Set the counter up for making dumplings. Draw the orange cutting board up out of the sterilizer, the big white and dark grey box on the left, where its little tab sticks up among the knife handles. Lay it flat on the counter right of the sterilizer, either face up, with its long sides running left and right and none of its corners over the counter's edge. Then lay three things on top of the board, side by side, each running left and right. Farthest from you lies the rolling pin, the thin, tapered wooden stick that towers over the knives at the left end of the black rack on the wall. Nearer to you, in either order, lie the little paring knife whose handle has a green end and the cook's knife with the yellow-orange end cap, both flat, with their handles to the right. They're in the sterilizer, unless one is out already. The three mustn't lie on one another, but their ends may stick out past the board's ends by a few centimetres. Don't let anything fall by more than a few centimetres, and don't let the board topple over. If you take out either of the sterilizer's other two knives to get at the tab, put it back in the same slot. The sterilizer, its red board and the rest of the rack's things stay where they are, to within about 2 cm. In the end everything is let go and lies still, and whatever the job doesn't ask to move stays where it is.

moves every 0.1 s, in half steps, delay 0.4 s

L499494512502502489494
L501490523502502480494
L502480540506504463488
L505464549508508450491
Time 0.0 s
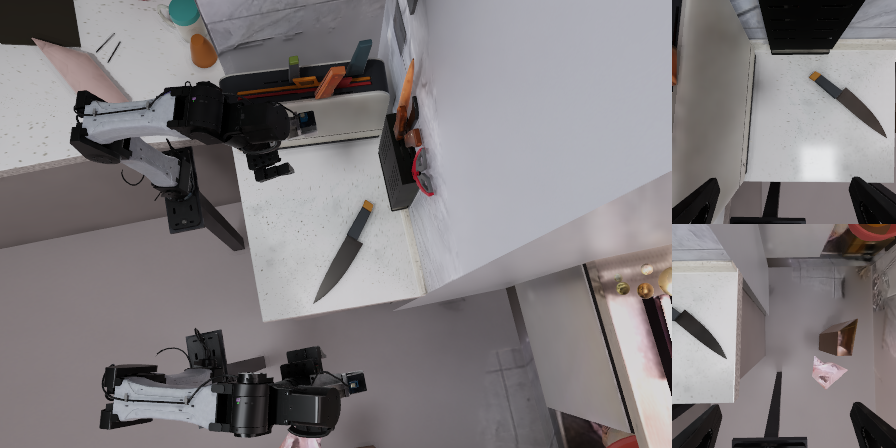C578 R495766236546589508521498402095 L471767346544589511523500403095

L512454552509510441486
L521448551512514437491
L528448548513516436486
L531446546514518434490
L529442546515520433486
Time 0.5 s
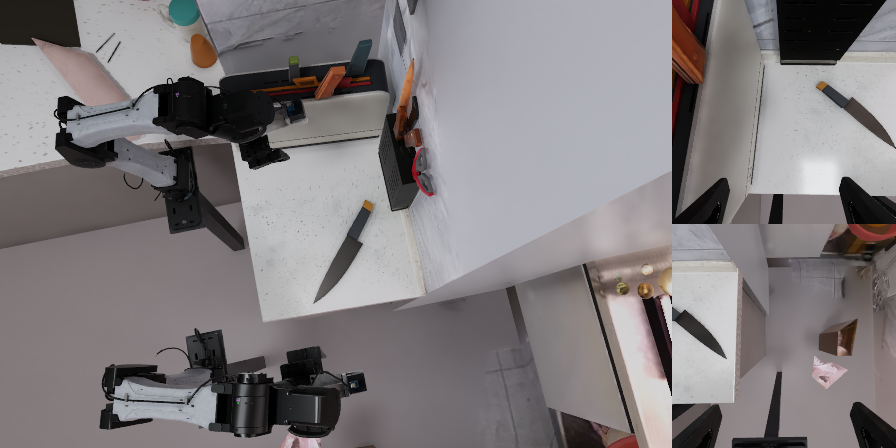C578 R495766236546589508521498402095 L468767354558581513524499403076

L527436545516520431491
L517436553519520430489
L507436556522520430494
L497440561522518433493
L490442556524518437500
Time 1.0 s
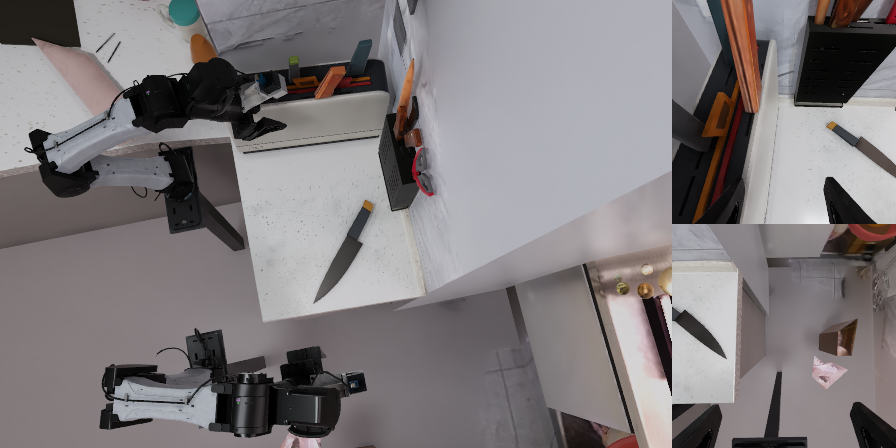C578 R495766236546589508521498402095 L468765367580557516523495403054

L493444549525518442495
L496444541526516448500
L517448521523516460500
L536454508519514472500
L543460501515512481500
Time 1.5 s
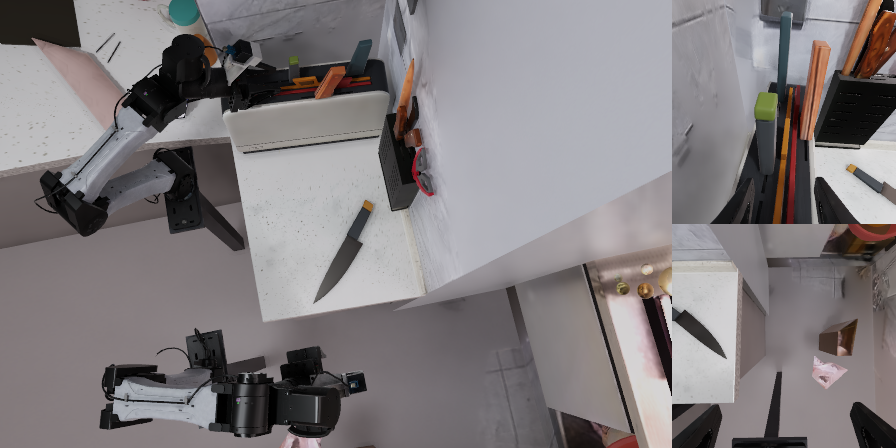C578 R495766236546589508521498402095 L465765384594527521524492403044

L542472500512508486500
L534480504508502491500
L519478504510500492500
L517478504509498494500
L515480506507498493500
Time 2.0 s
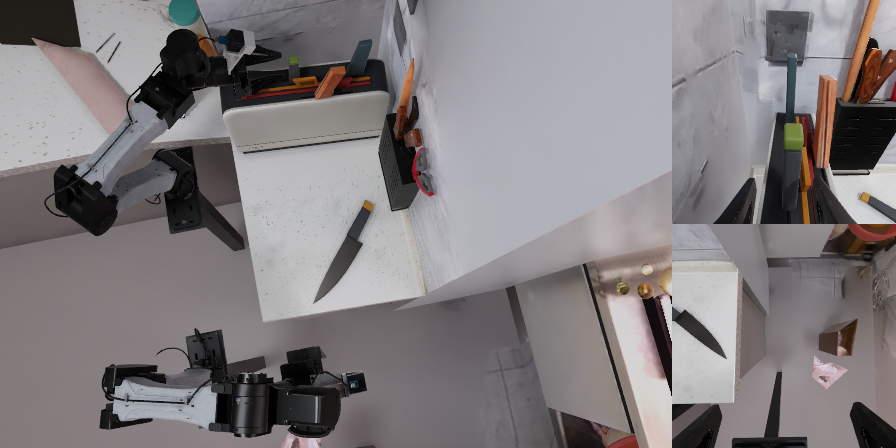C578 R495766236546589508521498402095 L470762388598512515516494401042

L518482505507498493500
L520480506507498493500
L520482506506498495500
L517480504506498495500
L509478504507498493500
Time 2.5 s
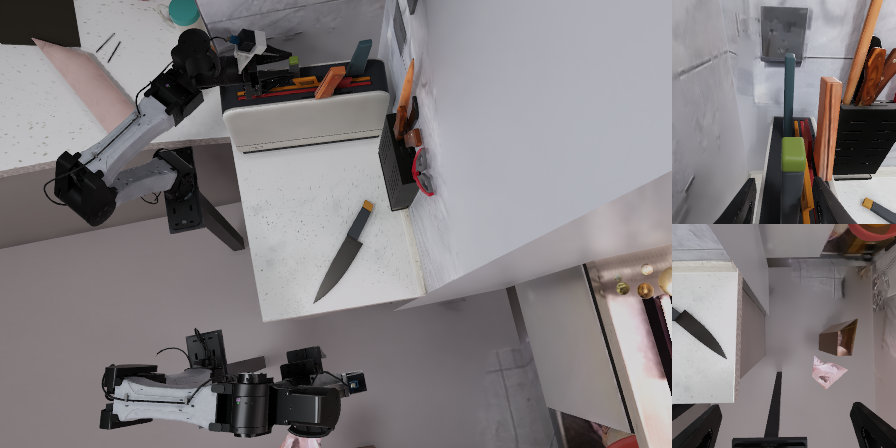C578 R495766236546589508521498402095 L474763388598512515516495401042

L505472503507498493500
L503472502507500493500
L502474501507500493500
L503474499507500493500
L502476501506500495500
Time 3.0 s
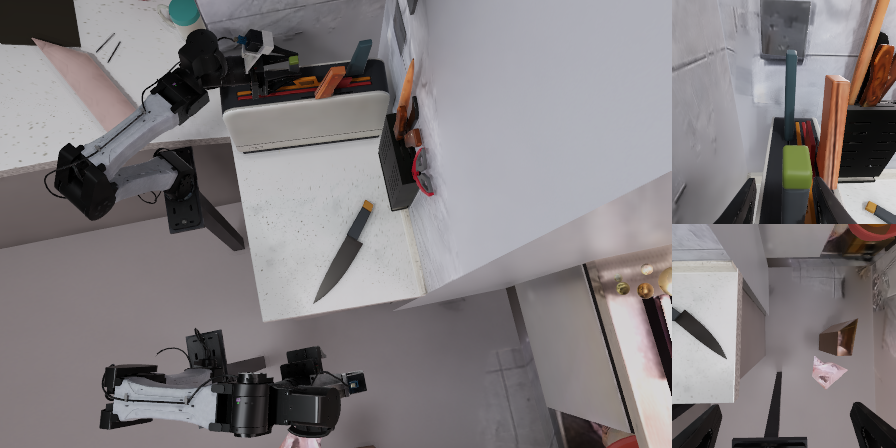C578 R495766236546589508521498402095 L476763389598512516516496401042

L503480499503500495500
L500484500
L500492500
hold
hold
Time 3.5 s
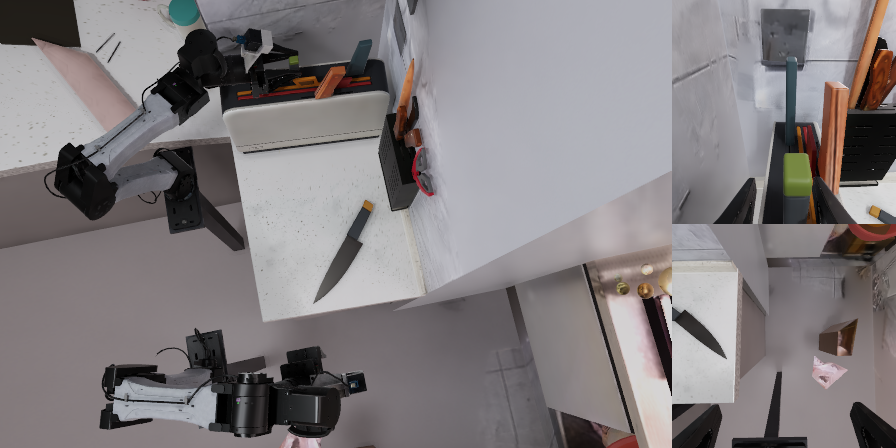C578 R495766236546589508521498402095 L476762389598510516516497401042

hold
L500502493
L500504486
L499504487
L497504491
L497508498499498502467
L498512499499500502467
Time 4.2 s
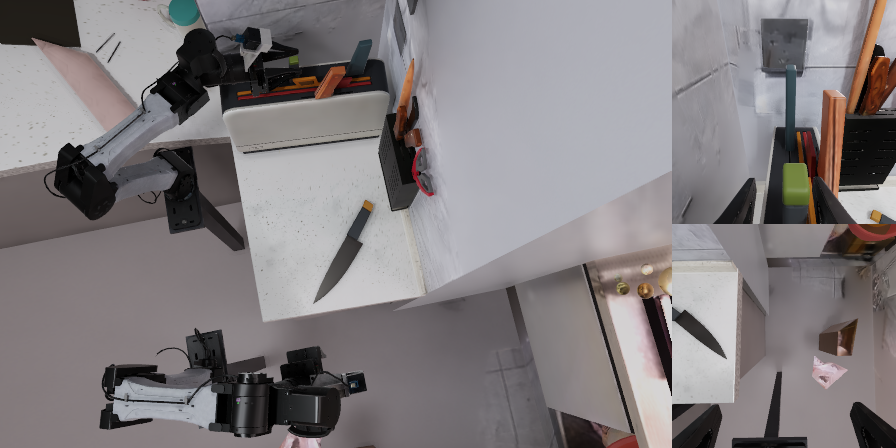C578 R495766236546589508521498402095 L477760389598508516516498401042

L498512499499500502483
L497512498499500502495
L497512498499500502495
L497512498499500502495
L498512499498500503504
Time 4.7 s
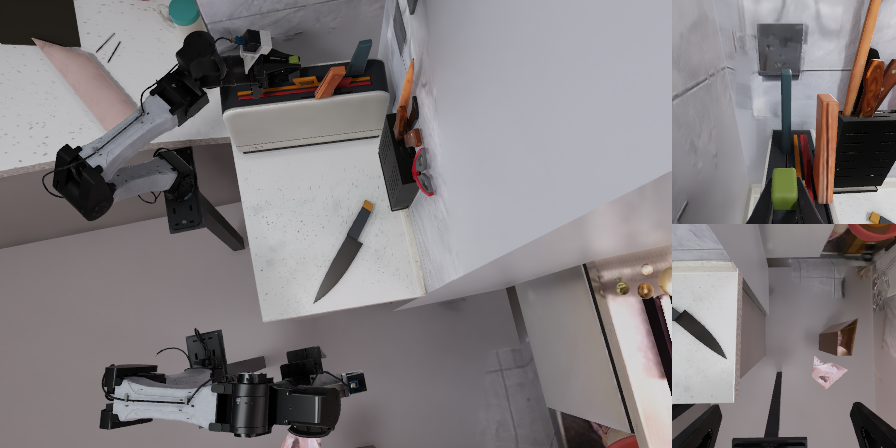C578 R495766236546589508521498402095 L477759388598507516516498401014

L500512500
L500512500
L500510500
L500488500
L500464500
L500436500
L500408500
L501384498
L501378498
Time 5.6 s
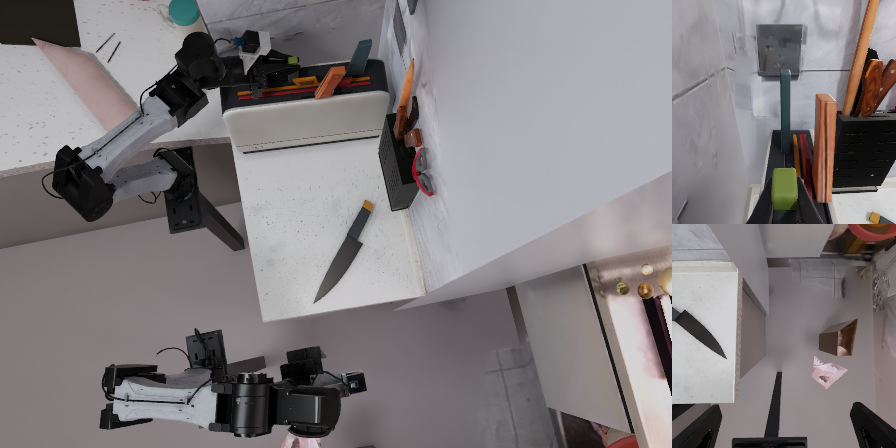C578 R495766236546589508521498402095 L476759388598509517517498401014

L501380498
L501384498
L498386499499500502490
L498388499
L497426498
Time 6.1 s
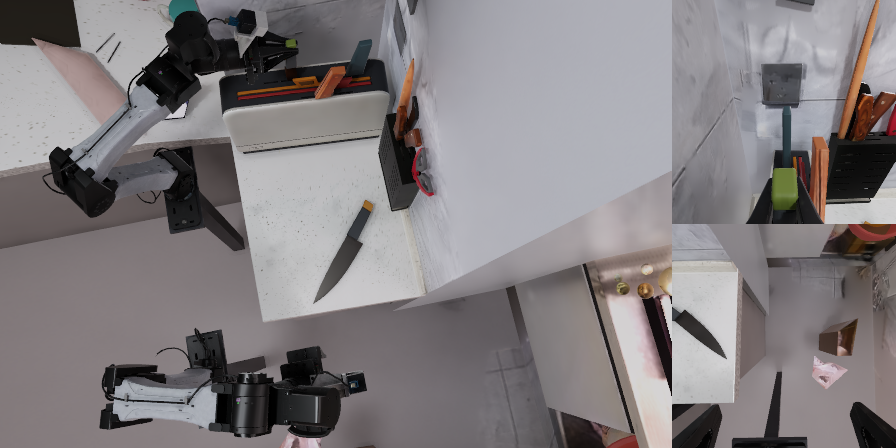C578 R495766236546589508521498402095 L477739388598508517517498401014

L497464498
L498496499
hold
L500488500
L500484500
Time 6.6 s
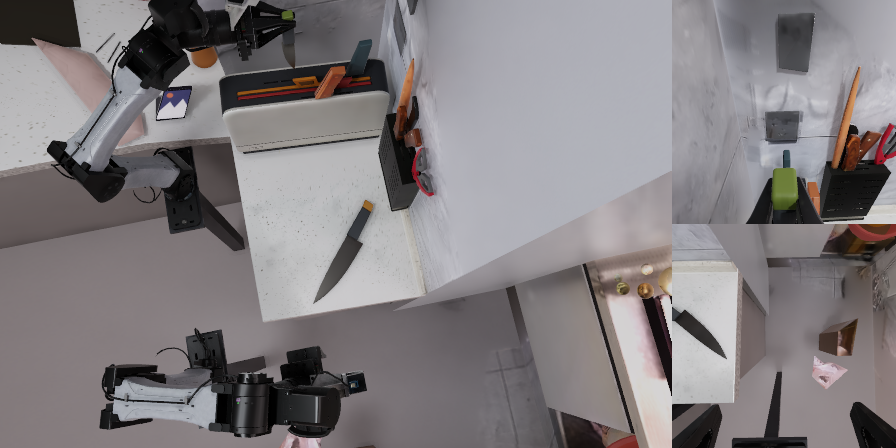C578 R495766236546589508521498402095 L477721388598508516517498401014

L500482500505500496490
L498482499505500496490
L498486499505500496490
L500490500
L500494500
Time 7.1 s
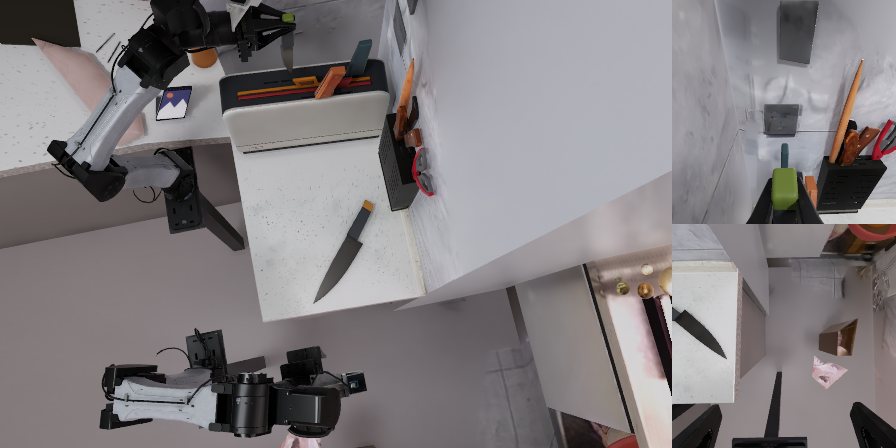C578 R495766236546589508521498402095 L477722388598511516517496401014

L500494500
L500494500
L500496500
hold
hold
hold
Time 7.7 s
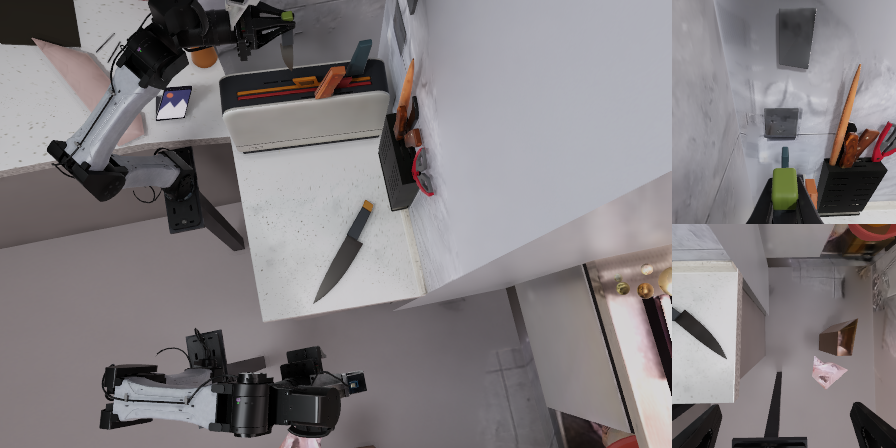C578 R495766236546589508521498402095 L477721388598509516517497401014

hold
hold
L505502472502506501490
L510502444505510503490
L514502417508516506490
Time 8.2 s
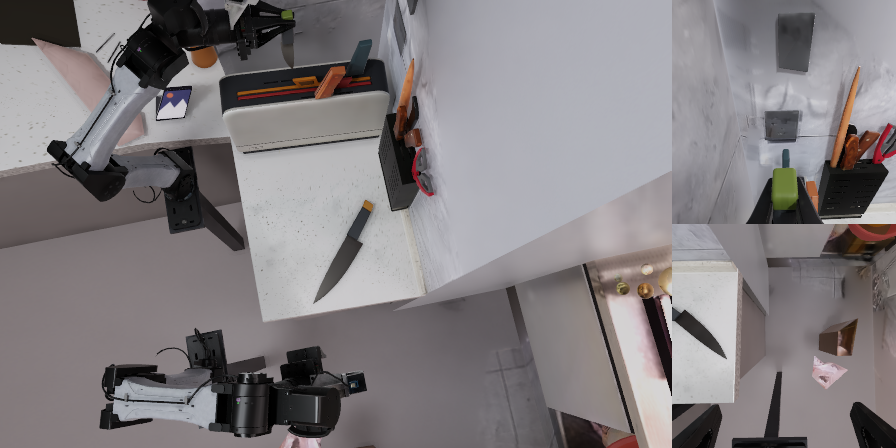C578 R495766236546589508521498402095 L477720388598508516517498401014

L508504408509516508490
L505512411509514511490
L505518416511512512490
L504528420513510514490
L499534424517510514490
L496550432520510516490
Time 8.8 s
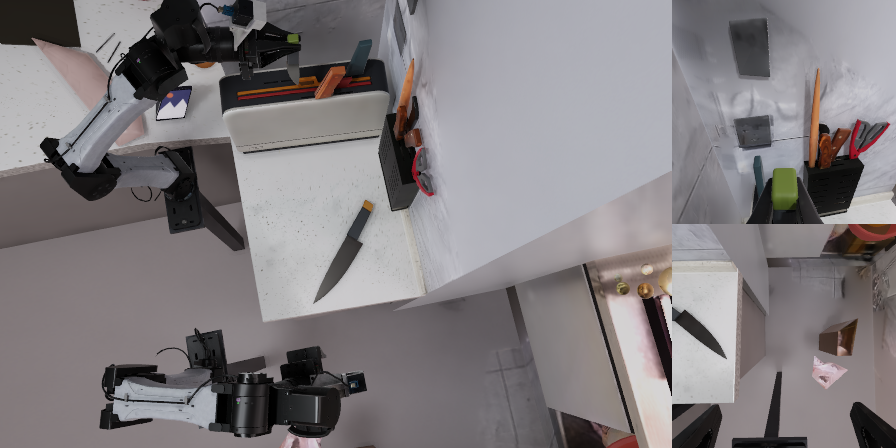C578 R495766236546589508521498402095 L480719372600509504504504400014

L494568438524508519490
L496588446526508523490
L495594451530508523490
L492594455531508522490
L490592454534508521490
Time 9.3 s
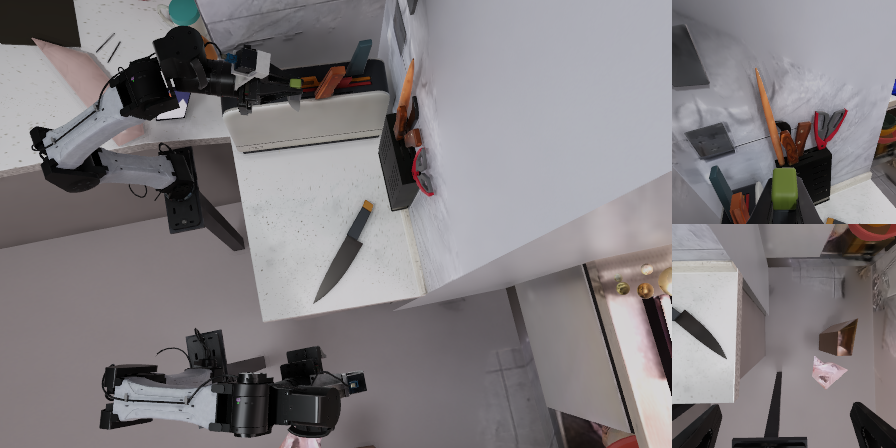C578 R495766236546589508521498402095 L481722354599513493491516402014

L489592456534508521490
L489590456535508519490
L491592457535508519490
L490594459535508519490
L490592459535508519490
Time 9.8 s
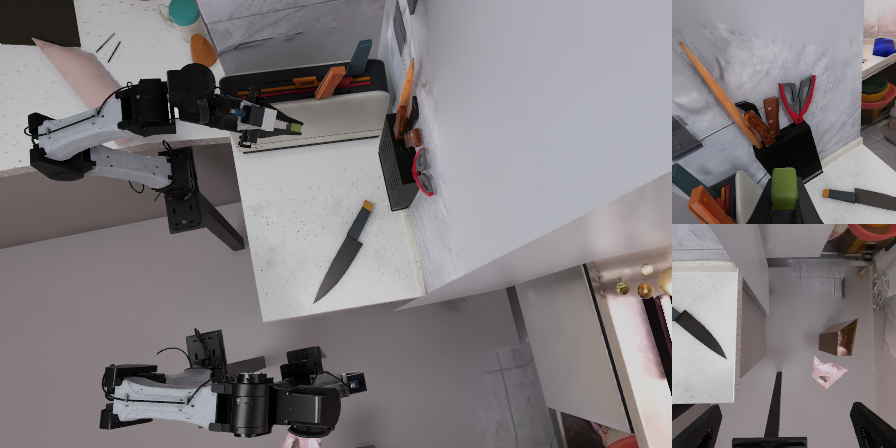C578 R495766236546589508521498402095 L480735343596524487480531407014

L488590460535506519490
L487588459536506518490
L487590462536506518490
L486590464536506518490
L488590465536504518490
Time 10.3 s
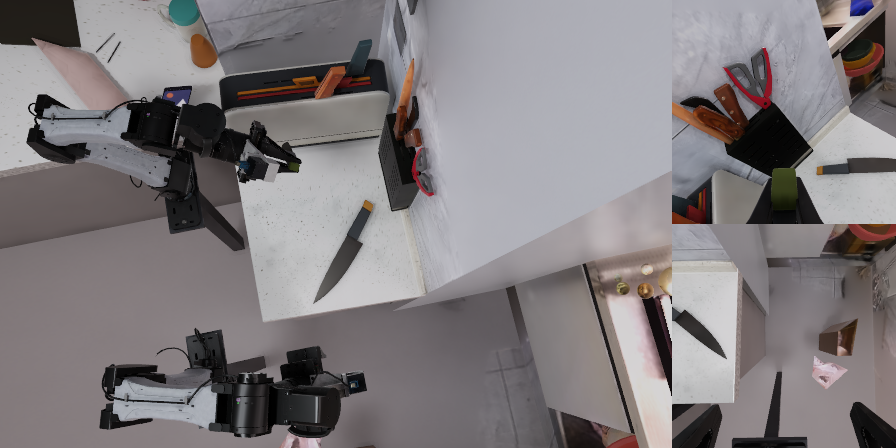C578 R495766236546589508521498402095 L478752329591537482465549420014

L489592466536504518490
L489598466537504521490
L489598470535502519490
L487596469535502517490
L485596473535500517490
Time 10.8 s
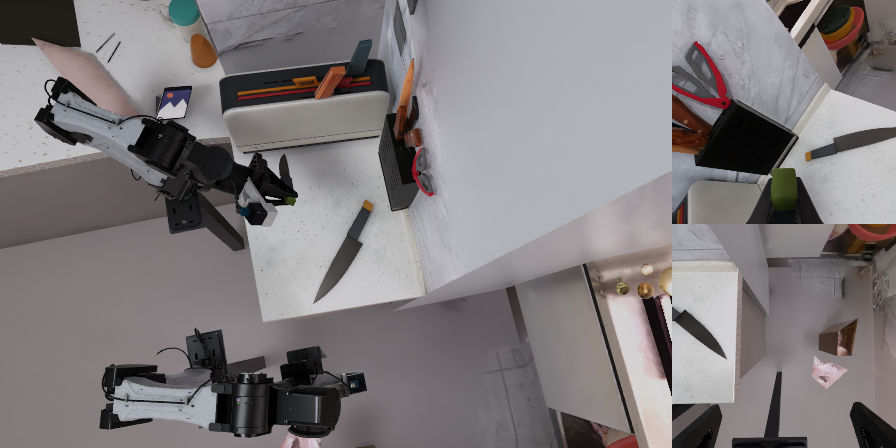C578 R495766236546589508521498402095 L475766318586547482453560436014

L485594473535498517490
L485590475533498515490
L484592477531496514490
L484594481530494513490
L482592480530492513490
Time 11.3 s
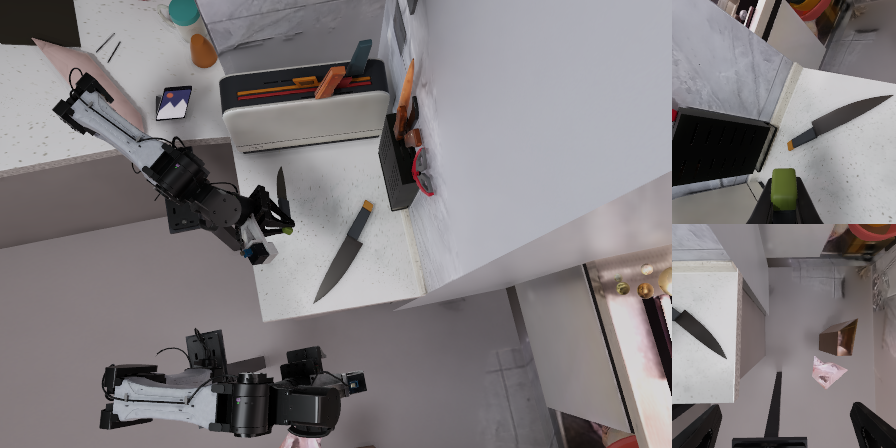C578 R495766236546589508521498402095 L473781309580558486443566451014

L484590481528492512490
L483590483528490512490
L480590486526490511490
L477592487529490510490
L477590487529490510490
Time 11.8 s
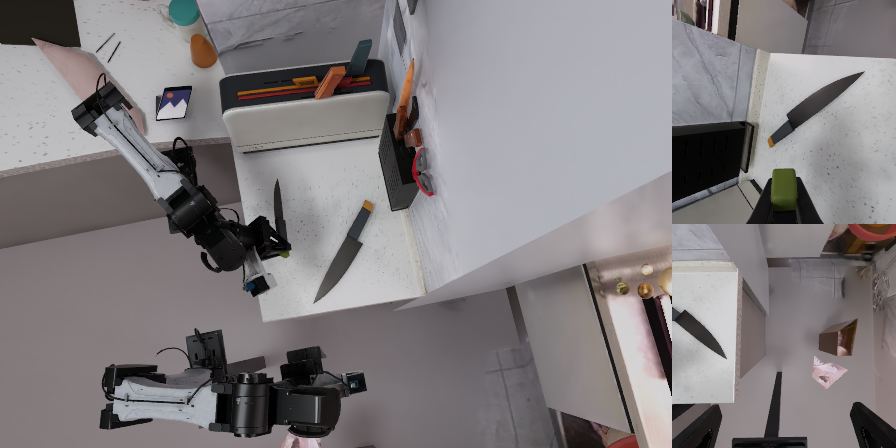C578 R495766236546589508521498402095 L470797300573568495435568467014

L478590490529490510490
L481584489528492509490
L483574486526492508490
L491544492518492502490
L494538501513492499490
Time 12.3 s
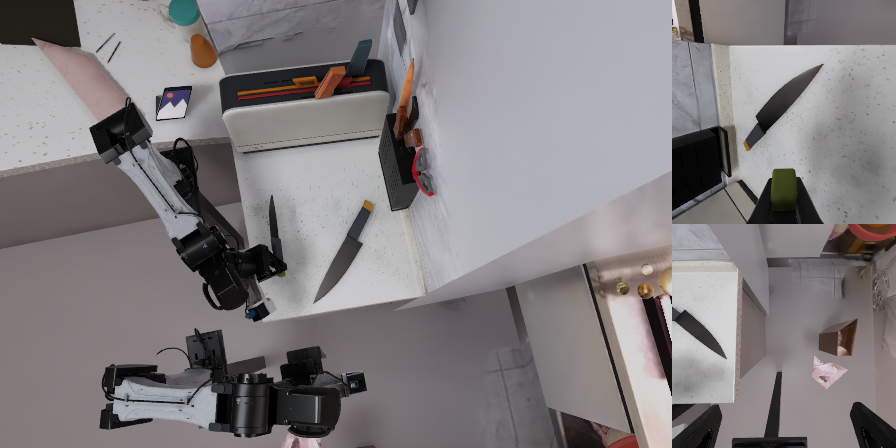C578 R495766236546589508521498402095 L466817292566575508428566480014

L495538511511492498490
L495532514511492498490
L495540518513494499490
L494538523511494498490
L493540524511496498490
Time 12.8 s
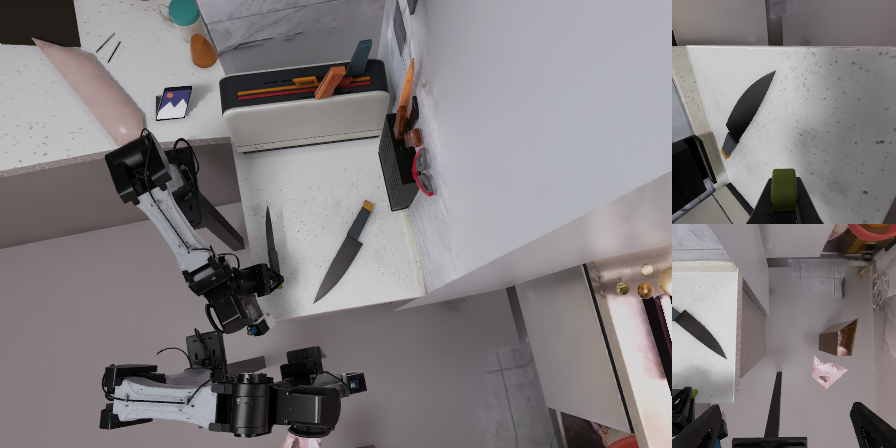C578 R495766236546589508521498402095 L464828287563576515425565485014

L491534528513496499490
L491532528513496502490
L492528526512496501490
L491532528513496502490
L490534532514496500490
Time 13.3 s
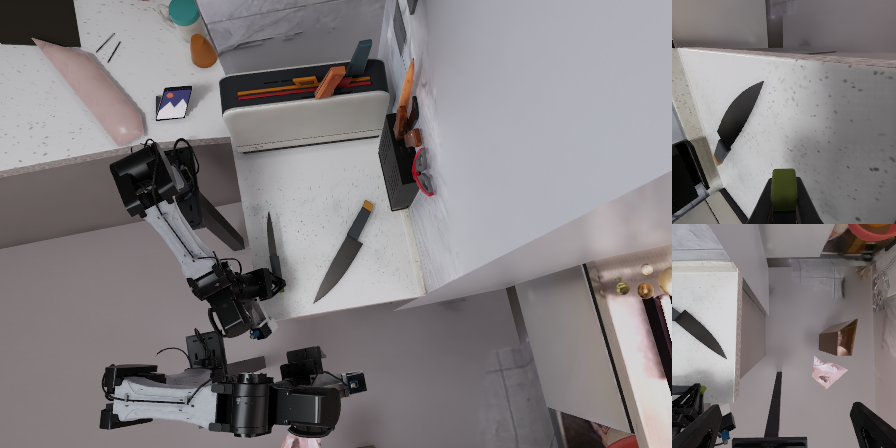C578 R495766236546589508521498402095 L464833286563576515426565484014

L490536532514496500490
L489534534514496500490
L488526531513496502490
L488520531513496502490
L490516529513496502490
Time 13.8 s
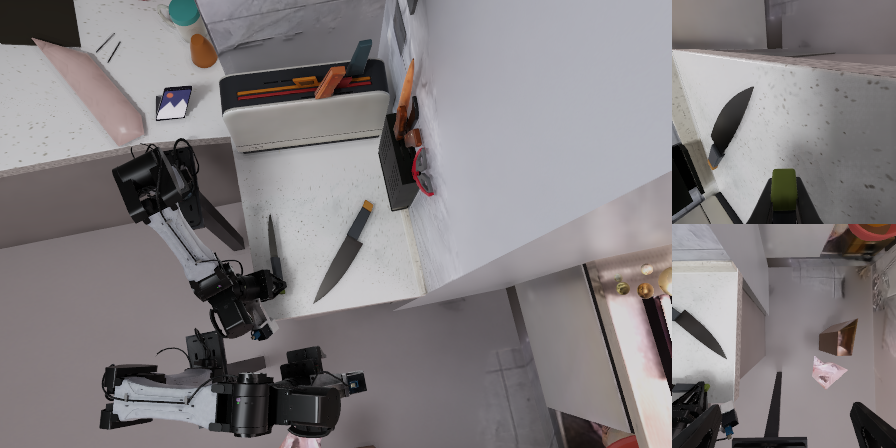C578 R495766236546589508521498402095 L464837286564576514426565484014

L488516531515496503490
L489516534516496501490
L489516534516496501490
L488514531513496502490
L490508525511496502490
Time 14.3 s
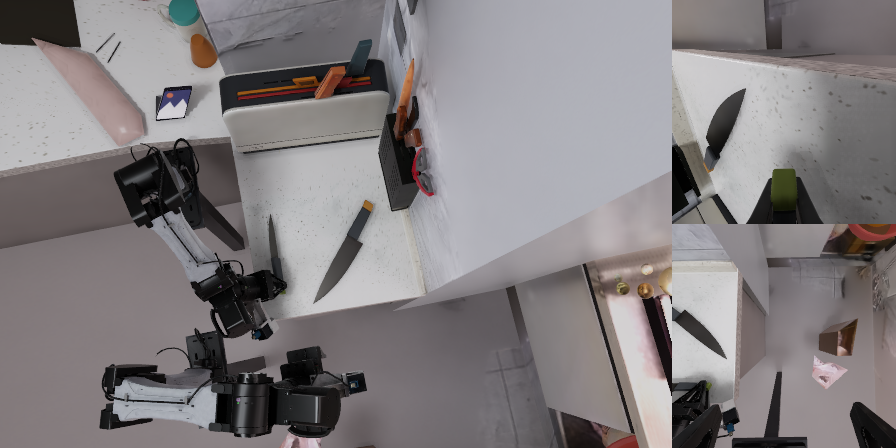C578 R495766236546589508521498402095 L464838286564576514426565483014

L494504515507498500490
L497500508
hold
hold
hold
